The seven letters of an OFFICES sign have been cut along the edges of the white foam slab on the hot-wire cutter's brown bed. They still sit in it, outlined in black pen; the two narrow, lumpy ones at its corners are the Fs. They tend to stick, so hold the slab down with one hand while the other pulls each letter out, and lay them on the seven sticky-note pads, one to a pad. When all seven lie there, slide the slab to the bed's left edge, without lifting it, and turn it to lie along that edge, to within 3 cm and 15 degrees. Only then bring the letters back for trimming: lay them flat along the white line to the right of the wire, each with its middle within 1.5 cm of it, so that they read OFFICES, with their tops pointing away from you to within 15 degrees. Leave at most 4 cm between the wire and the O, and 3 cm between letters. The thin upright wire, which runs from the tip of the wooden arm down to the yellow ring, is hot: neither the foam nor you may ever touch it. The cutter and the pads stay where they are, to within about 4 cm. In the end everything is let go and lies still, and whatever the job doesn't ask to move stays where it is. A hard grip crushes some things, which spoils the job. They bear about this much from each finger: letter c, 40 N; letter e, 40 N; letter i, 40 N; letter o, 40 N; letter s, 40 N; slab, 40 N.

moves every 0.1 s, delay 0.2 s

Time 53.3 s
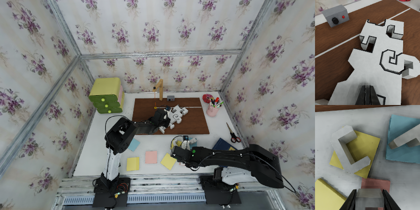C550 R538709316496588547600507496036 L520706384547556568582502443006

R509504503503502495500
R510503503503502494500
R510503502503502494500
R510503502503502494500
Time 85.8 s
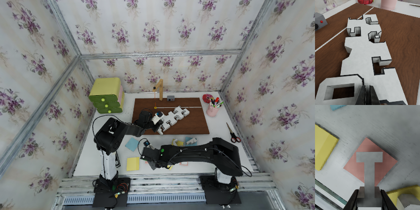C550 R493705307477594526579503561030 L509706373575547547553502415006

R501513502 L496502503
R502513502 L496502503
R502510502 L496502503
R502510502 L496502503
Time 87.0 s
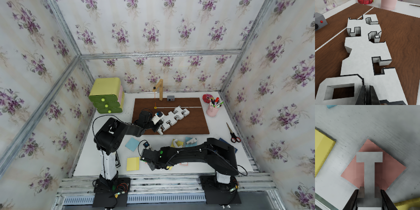C550 R492710307475593527580504560030 L509706373575547547553502415006

R502502501 L496502503
R502502501 L496502503
R502502501 L496502503
R501501500 L496502503
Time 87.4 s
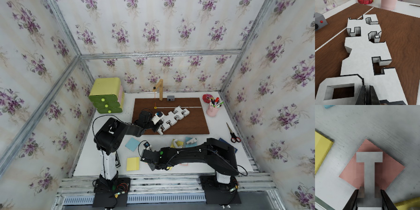C550 R492711307475593529581503559030 L509706373575547547553502415006

L496502503
L496502503
L496502503
L496502503
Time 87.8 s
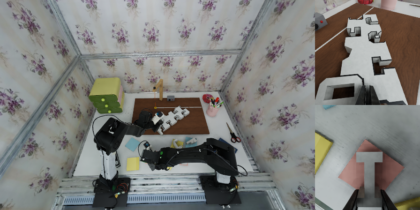C550 R492711308476592529581503559030 L509706373575547547553502415006

L496502503
L496502503
R501501500499500499517 L496487503500498502526
R501501500499500499517 L496472503500498502526
R501500500499500499512 L495470504500497502515
R499481500 L493457508502493501500
R498464500 L495444509503492500500
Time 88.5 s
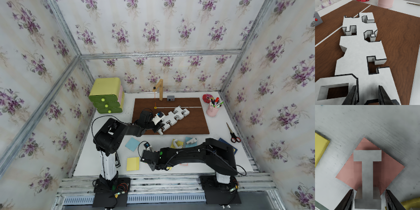C550 R493712307477593529581501559045 L510705371574551544552499414031

R507457508502495504500 L495443510504488500500
R518456515504491507500 L497442511506485499500
R525463517505488506500 L500443513509485498500
R530477523505487506500 L502445514510484496500
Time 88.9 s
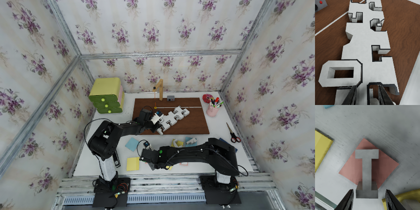C550 R494706308478593529580500560045 L504704369564563545560497420031

R527487524506484506500 L501445516511484495500
R529491525506482507500 L501443517511483494500
R514488519505485508500 L504443518512487493500
R509484521506483510500 L505443518512487492500
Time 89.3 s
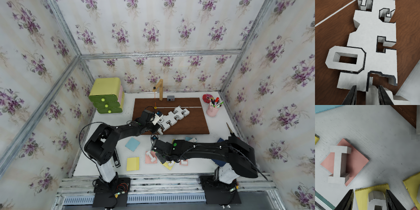C550 R507702316473592530575500567045 L501704366550571549571499429031

R509484524507482511500 L505443518512486492500
R518487528507481511500 L505442518512484492500
R511486522506484510500 L509440519513487490500
R507485522507482511500 L509441519513487490500
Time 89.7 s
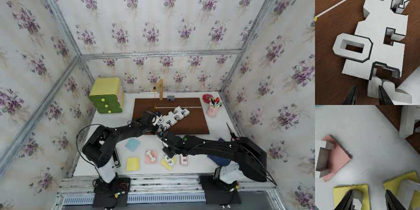C550 R515702324467590529567501574045 L498705364539576552579502438031

R507484525507480512500 L507443518512485490500
R514485531508479512500 L507444516511484490500
R508485524507483511500 L509444518512487489500
R504484522508481511500 L509445518512486489500
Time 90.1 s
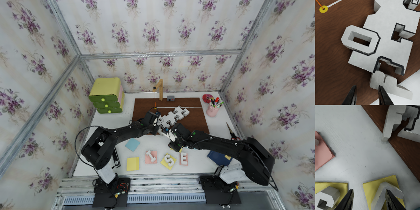C550 R523702333460587527559502581045 L496704363528580554585505448031

R504486524507479511500 L509446516511485489500
R510487532507479512500 L509446514511483489500
R505487528507483510500 L511447516512487488500
R501483528508481511500 L511448515511486488500
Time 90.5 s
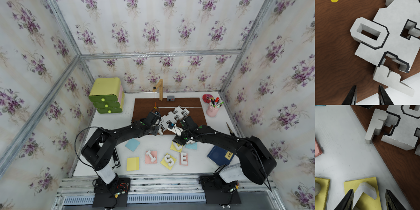C550 R530701342452584524550504587045 L493703361517582554591508459031

R501482530508479512500 L511449514510485488500
R506483538507479513500 L513449512509483488500
R505485528506483511500 L514452513510486488500
R502486524506482511500 L513457512509485489500
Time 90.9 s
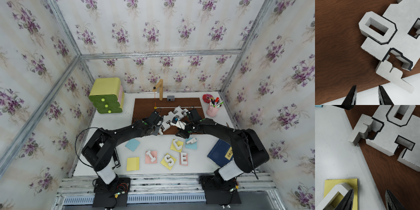C550 R534701353444580520539504592045 L492701359508584553595510470031

R502486524505480511500 L513461510508484489500
R505486533504480512500 L514463509507482489500
R505487525504484510500 L515466511507486489500
R503487522503484511500 L515469510506485490500
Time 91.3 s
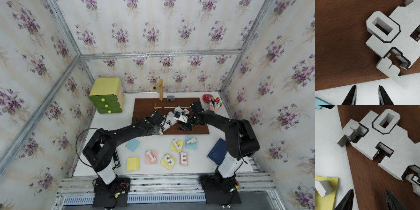C550 R537700364437576515526503596045 L492698357500585552598510482031

R501487522502482512500 L517470509505484490500
R503487532502482513500 L520469508505482489500
R506488534501482513500 L521470506504479489500
R506488530500482513500 L521472504503477489500
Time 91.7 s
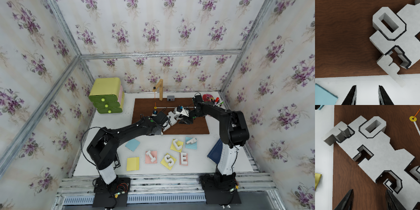C550 R540700377431572508513502599045 L492698355492587548599512495031

R501487518498484512500 L519473506504480489500
R500488513497486512500 L519475505503479489500
R499488509495487512500 L519476504502479489500
R499488508496489511500 L520476506503481489500
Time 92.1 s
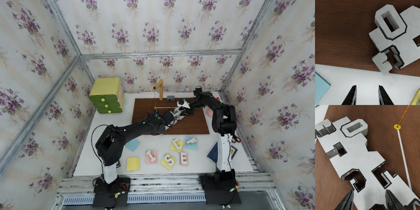C550 R542700392426567500499498600045 L496696354484589542599512512031

R500489498495493509500 L522478504502479488500
R499489487493496508500 L523480501500476487500
R498488487494498507500 L523480503501481487500
R498489492497499507500 L523482501501482487500
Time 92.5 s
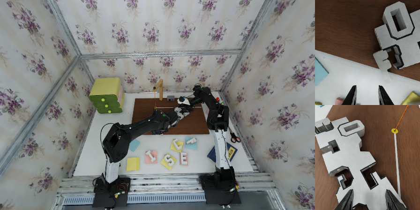C550 R542700398424565493489498599045 L498695353477591535595513529031

R498490495498500507500 L521483500500483487500
R498491496498500507500 L524483502500483486500
R498492497498500506500 L522483503502487487500
R499494498498500504500 L521485502502487487500
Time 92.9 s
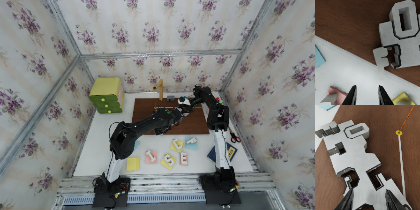C550 R542698396423563490488501599045 L501695351474593527589512545031

R499497499 L522485502501486487500
L524486503501485486500
L524486504501486486500
L520486504503490487500
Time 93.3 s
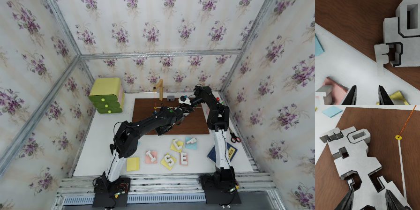C550 R542696395420559489488502599045 L502696350473594520583512555031

R500502501 L518484505504493488500
L517484507505496489500
L517484508505497489500
L518484509505498489500
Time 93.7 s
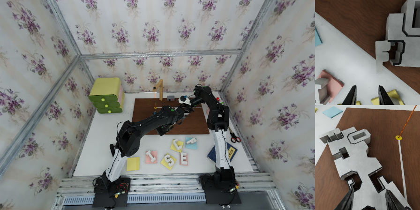C550 R542697395420559489488502599045 L504696349473595516578512561031

L518484509506498489500
L516485509505499490500
L512489507504499492500
L509490505503500494500
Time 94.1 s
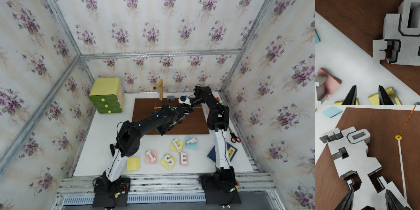C550 R542697395420559489488502599045 L505695350476596517577509563031

L505492503503500496500
L502493502502500497500
L500494501
L499495500
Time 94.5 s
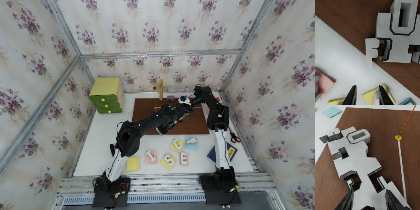C550 R542697395420559489488502599045 L508694352480596519577504563031

L498498499
L498501499
L497503499
L498503499
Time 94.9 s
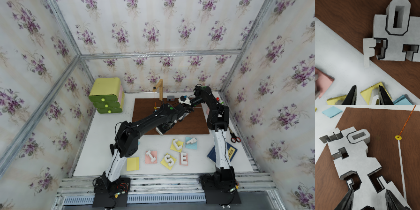C550 R542697395420559489488502599045 L508692352483596520577500564031

L498502499
hold
hold
R496503499500501500463 L497510502500499501500
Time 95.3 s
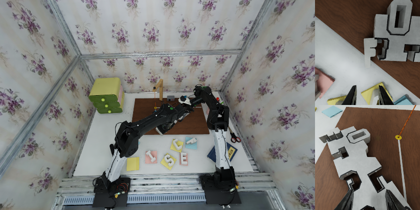C550 R542697395420559489488502599045 L508692352482596520577501563031

R491506498500501500463 L495519505500498501500
R490510498500501500480 L494526507
R489505500503501501500 L496527510501497499500
R489500502505501501500 L498526512502497498500
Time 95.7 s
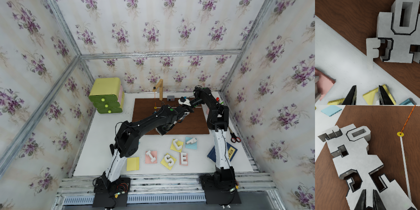C550 R542700394420559488489506599008 L507696351480596519577503564031

R490496502506500501500 L501524511502497498500
R492490504507500501500 L502521509502498498500
R493494504506500500500 L503519507
R495496502505500500500 L501519506
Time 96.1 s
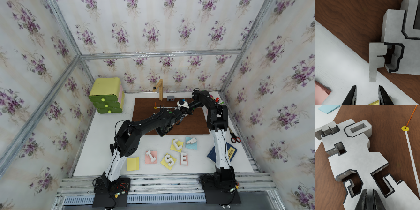C550 R540705394420559488490507599008 L505703352480596518576503565031

R495498501504499500500 L501518505
R495499501504499500500 L500515505
R496501501504499500500 L499515505
R496503501504499500500 L499516504
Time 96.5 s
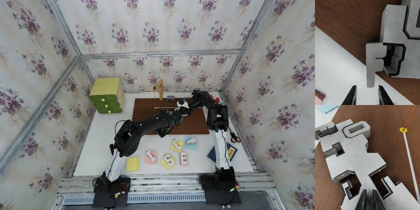C550 R540705394420559489491505599008 L506706353482596520576501565031

R496505500503499499500 L498519503
R497507499503499498500 L498519503
R498507499502499498500 L498517503
R498507499502499497500 L498515503
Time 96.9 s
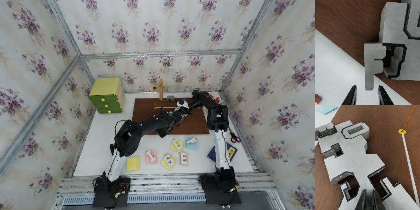C550 R539705395419557490491504599008 L506708353483596520576500565031

R498507499502499497500 L497514503
R498507499502499497500 L497514502499499503500
R498507499502499497500 L496514502498499503500
R498507499502499497500 L496514502498499503500
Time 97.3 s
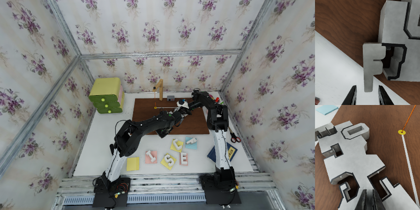C550 R539705395418557490491503599008 L507708353483596521576499565031

R498506499502499497500 L497512502499499502500
R498506499501499497500 L498507502
R498505499 L499502501
R499505498
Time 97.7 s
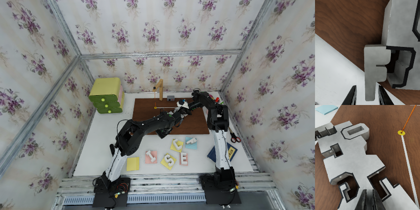C550 R539705395418557491491502600008 L506711353481596519576502565031

R500506498
R500506498
R500505498
R500505498
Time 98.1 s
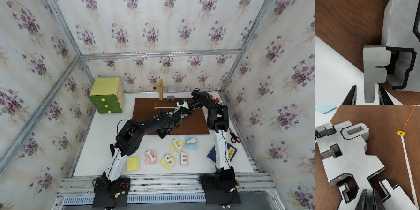C550 R539705395418557491490501600008 L506712353482596519575501566032

R500505498
R500505498
R500505498
R500505498 L500499501500500501494
R500505498 L500499501500500501494
R500505498 L500499501500500501488
R500505498 L500499501500500500488
R500505498 L500499501500500500488
R500505498 L500499500500500500490
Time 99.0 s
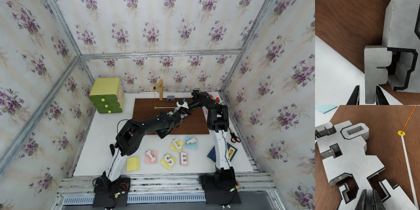C550 R539705395418557491490501600008 L506712353481596520575501566020

R500505498 L500499500500500500493
R500505498
R500505498
R500505498
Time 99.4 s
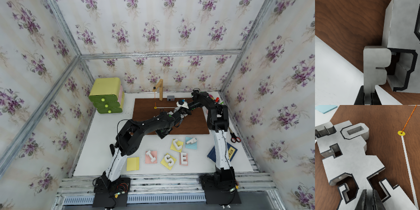C550 R539705395418557491490501600008 L506712354481596520575501566008

R500505498 L500489500
R500505498 L500478500
R500505498 L500469500
R500505498 L499465498
R500505498 L497474497
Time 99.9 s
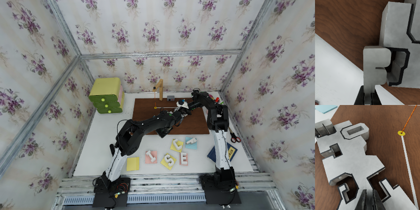C550 R539705395418557491490501600008 L506709354481596520575501566008

R500505498 L496483496
R500505498 L495490495
R500505498 L496492496
R500505498 L498492498
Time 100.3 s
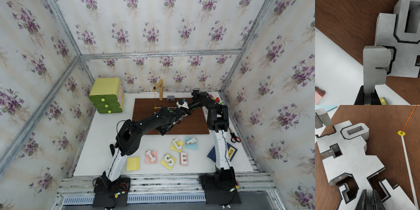C550 R539705395418557491490501600008 L507703354481596519575502566008

R500505498 L499492499
R500505498 L500493499
R500505498 L500493499
R500505498 L500493499
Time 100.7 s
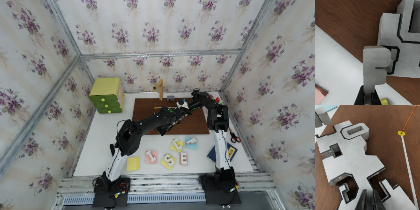C550 R539705395418557491490501600008 L506703354480596518575503566008

R500505498 L500496499
R500505498
R500505498 L499503499
R500505498 L500503499
